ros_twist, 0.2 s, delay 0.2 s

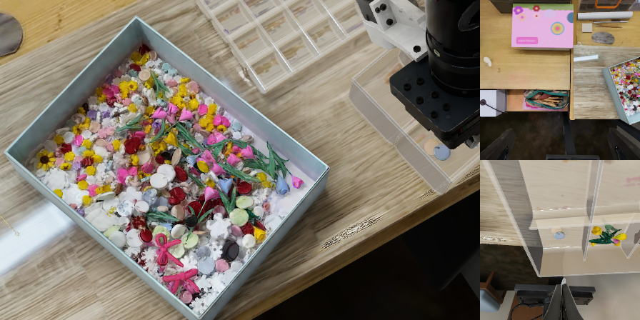R 207 -219 79, -30 -5 -95, 11 -99 1, 3. L 273 278 312, 46 2 -89, 2 -100 -1, 95. Camera 58 74 844, 27 -15 -95, -50 -87 0

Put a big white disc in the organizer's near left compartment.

right_twist: {linear: {x: -0.001, y: -0.001, z: -0.042}, angular: {x: 0.01, y: -0.01, z: 0.01}}
right_gripper: {position: 0.001}
left_twist: {linear: {x: 0.000, y: 0.000, z: 0.000}, angular: {x: 0.00, y: 0.00, z: 0.00}}
left_gripper: {position: 0.095}
